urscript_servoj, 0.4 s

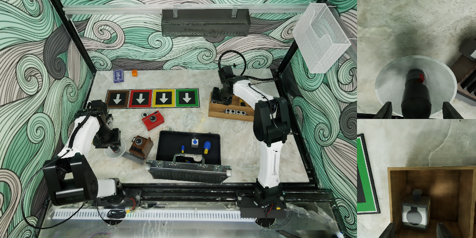R joints 15 124 98 -42 -6 26, 483 -156 59, 33 19 -92, -14 -96 -25, 42. L joints 10 76 55 -68 0 1, 208 338 95, 0 0 -100, 14 -99 0, 53. Camera -136 26 888, 52 2 -85, 1 -100 -2
servoj([0.2627, 2.1639, 1.7105, -0.7358, -0.0990, 0.4531]) # right
rq_move(137) # right
servoj([0.1662, 1.3330, 0.9561, -1.1804, -0.0022, 0.0109]) # left
rq_move(107) # left

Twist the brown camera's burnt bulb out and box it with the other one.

servoj([0.2558, 2.0975, 1.8704, -0.9963, -0.2650, 0.2060]) # right
rq_move(139) # right
servoj([0.1742, 1.3437, 0.9348, -1.1529, -0.0027, 0.0176]) # left
rq_move(104) # left
